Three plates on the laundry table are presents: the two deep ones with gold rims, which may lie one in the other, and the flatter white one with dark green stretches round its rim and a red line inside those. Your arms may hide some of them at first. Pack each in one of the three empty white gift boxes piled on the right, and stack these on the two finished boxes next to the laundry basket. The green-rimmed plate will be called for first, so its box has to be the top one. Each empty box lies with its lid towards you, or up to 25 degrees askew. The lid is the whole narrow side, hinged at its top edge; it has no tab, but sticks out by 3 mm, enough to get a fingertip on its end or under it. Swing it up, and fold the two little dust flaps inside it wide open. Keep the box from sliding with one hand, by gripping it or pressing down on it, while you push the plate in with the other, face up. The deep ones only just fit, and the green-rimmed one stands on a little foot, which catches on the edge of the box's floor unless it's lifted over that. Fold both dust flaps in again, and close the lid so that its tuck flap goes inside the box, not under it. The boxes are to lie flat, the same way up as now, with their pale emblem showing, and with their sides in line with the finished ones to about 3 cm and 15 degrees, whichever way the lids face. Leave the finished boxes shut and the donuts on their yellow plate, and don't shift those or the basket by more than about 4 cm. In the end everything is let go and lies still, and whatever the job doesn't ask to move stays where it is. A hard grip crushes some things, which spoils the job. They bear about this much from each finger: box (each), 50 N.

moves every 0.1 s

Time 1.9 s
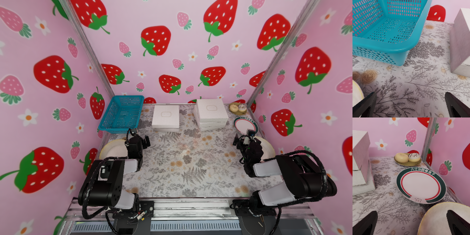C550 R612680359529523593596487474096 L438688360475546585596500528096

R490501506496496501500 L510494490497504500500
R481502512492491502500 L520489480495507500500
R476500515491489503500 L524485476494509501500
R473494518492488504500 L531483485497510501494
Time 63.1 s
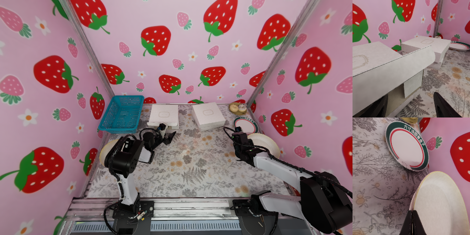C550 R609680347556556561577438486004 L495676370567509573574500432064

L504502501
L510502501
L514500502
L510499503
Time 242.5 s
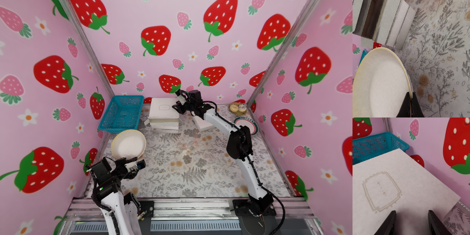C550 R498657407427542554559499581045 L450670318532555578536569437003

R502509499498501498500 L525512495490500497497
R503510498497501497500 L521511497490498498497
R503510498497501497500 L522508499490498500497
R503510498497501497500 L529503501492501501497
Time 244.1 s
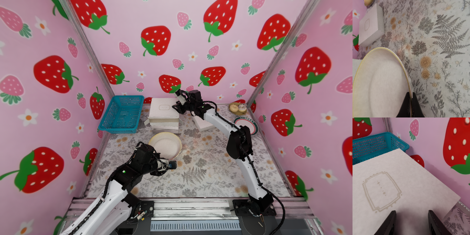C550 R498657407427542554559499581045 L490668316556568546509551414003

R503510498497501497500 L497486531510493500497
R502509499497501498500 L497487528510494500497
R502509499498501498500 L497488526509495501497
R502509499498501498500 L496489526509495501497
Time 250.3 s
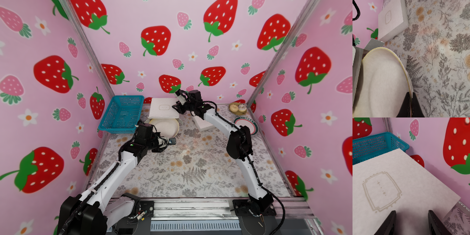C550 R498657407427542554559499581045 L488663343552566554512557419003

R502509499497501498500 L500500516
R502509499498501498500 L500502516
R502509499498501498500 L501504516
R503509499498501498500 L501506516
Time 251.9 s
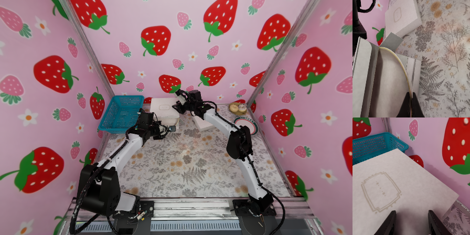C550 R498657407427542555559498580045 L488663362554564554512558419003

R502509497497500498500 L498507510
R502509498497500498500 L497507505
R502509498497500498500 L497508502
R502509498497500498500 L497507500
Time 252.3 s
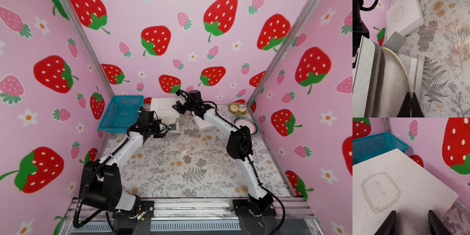C550 R498657407428542555559498580045 L489663364554564554512558419003

R502509498497500498500 L497508500
R502509498497500498500 L497507500
R502509498497500498500 L497508500
R502509498497500498500 L497507500
R502509498497500498500 L497507499
R502509497497500498500 L497507499
R502509498497500498500 L497507498
R502509498497500498500 L497507498
R502509497497500498500 L498507498
R502509497497500498500 L498507498
R502509497497500498500 L497507497498499502522
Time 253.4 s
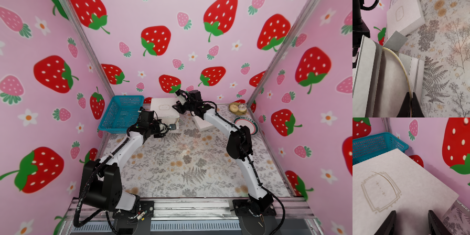C550 R498657407428542555559498580045 L488663364554564555512558420006

R502509497497500498500 L497508496498499502522
R502509498497500498500 L499504491497499502516
R502509498497500498500 L503499484495500500500
R502509498497500498500 L506494480495501500500
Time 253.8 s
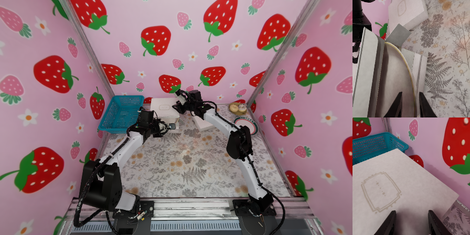C550 R498657407428542555559498580045 L486663365550565557513560421024

R502509498497500498500 L508488476495502499500
R502509498497500498500 L509481475496502498500
R502509498497500498500 L511477475497502497500
R502509498497500498500 L510480473497502497494
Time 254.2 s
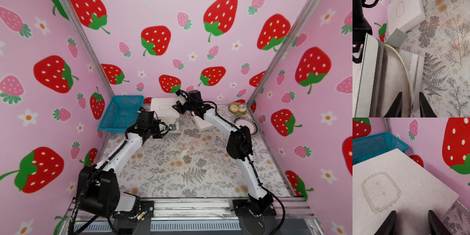C550 R498657407428542555559498580045 L487660362549566557513559420023

R502509498497500498500 L509482472498502497494
R502509498497500498500 L508486469497502497490
R502509498497500498500 L507491467496502498494
R502509498497500498500 L507497465495502497492
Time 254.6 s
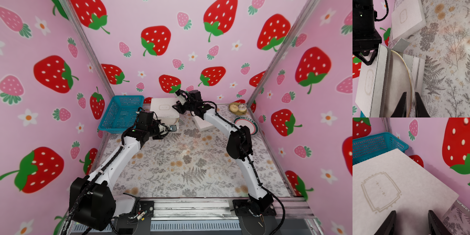C550 R498657407428542555559498580045 L488654357550563559513562423011

R502509497497500498500 L508499466496502497495
R502509498497500498500 L506502473496498490500
R502509497497500498500 L504505480497493484500
R502509498497500498500 L502507486498489479500
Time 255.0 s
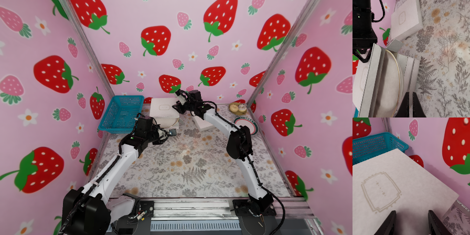C550 R498657407428542555559498580045 L488657351551561561520560423006

R502509498497500498500 L504504491500488475500
R502509498497501498500 L504497495502487473500
R502509498497500498500 L503493498503486472500
R502509498497500498500 L503491499504486472500
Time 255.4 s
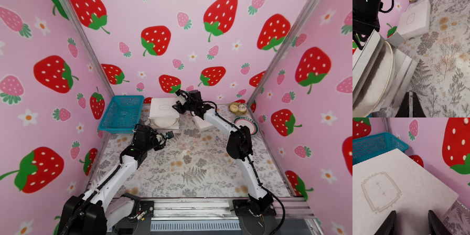C550 R498657407428542555559498580045 L487662349553550569544553427006

R502509498497500498500 L501491500505486472500
R502509498497500498500 L501491500505486472500
R502509497497500498500 L501491500505486472500
R502509498497500498500 L501488501506485471500
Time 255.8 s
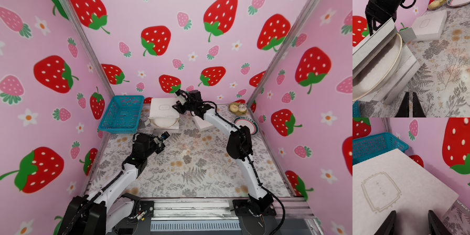C550 R498657407428542555559498580045 L485665349549537579566542438006

R502509498497500498500 L501486501508485471500
R502509498497501498500 L501486501508485471500
R502509497497500498500 L499489501507485472500
R502509498497500498500 L499492501506485472500
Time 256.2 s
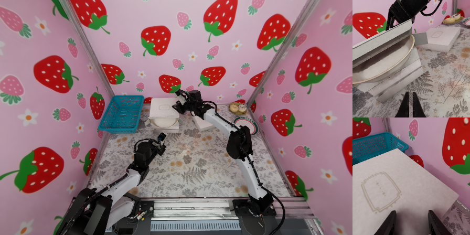C550 R498657407428542555559498580045 L484666349542523588584527453006

R502509498497500498500 L498493500506485472500
R502509497497500498500 L497492500506485472500
R502509498497500498500 L495489499508484471500
R502509498497501498500 L497485507507489478500
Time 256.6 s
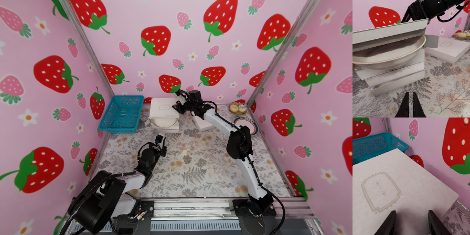C550 R498657407427542555559498580045 L484669350532514594594509467006

R502509498497500498500 L499484513506495484500
R502509497497500498500 L501482516505499490500
R502509498497500498500 L503483516505501493500
R502509498497501498500 L506486514504502495500
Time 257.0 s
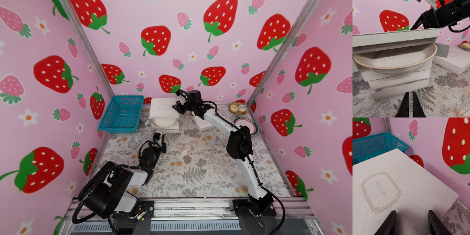C550 R498657407427542555559498580045 L482667354527508596596502473006

R502509498497500498500 L506491510502503497500
R502509498497500498500 L507493509502504498500
R502509498497500498500 L507493509502504498500
R502509497497500498500 L508495509501504498500
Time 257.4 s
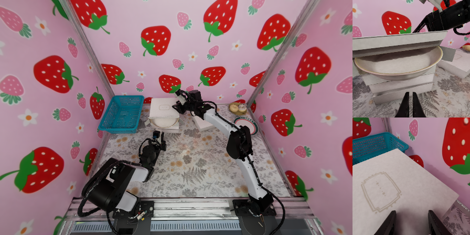C550 R498657407427542555559498580045 L481667357526507596597501474006

R502509497497500498500 L509494507501504498500
R502509498497501498500 L509492504501504498500
R502509498497500498500 L509494502501505498500
R502509498497500498500 L508496501501505498500
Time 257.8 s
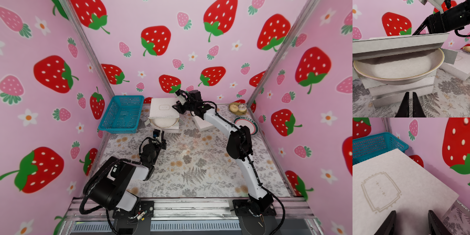C550 R498657407427542555559498580045 L481666359526506596597501474006

R502509498497500498500 L508496501500504498500
R502509498497500498500 L509496500500504498500
R502509498497500498500 L508495500501504499500
R502509498497501498500 L506498499500503499500
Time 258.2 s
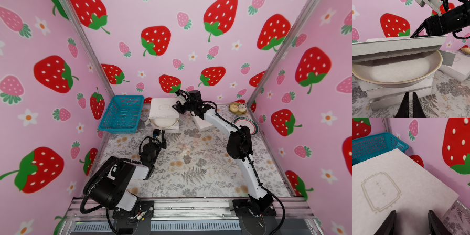C550 R498657407427542555559498580045 L482666359528506596596500472006

R502509498497500498500 L504500499
R502509498497500498500 L502500499
R502509498497501498500
R502509498497500498500
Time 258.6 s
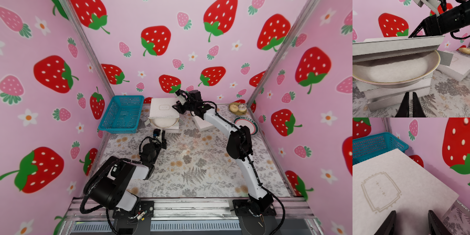C550 R498657407427542555559498580045 L483666359529506596596500471006

R502508498497500498500
R502509498497501498500
R502509498497500498500
R502509498497500498500
R502509498497501498500
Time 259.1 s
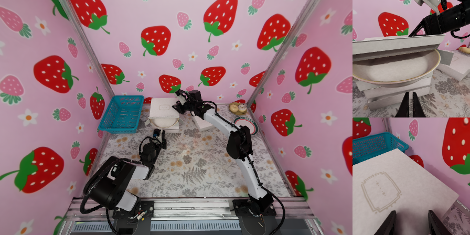C550 R498657407427542555559498580045 L483666359529506595596500471006

R502509498497501498500 L501494506505501499495
R502509498497500498500 L502491512509502498495
R502509498497500498500 L502492520510502497500
R502509498497500498500 L500496525510501498500
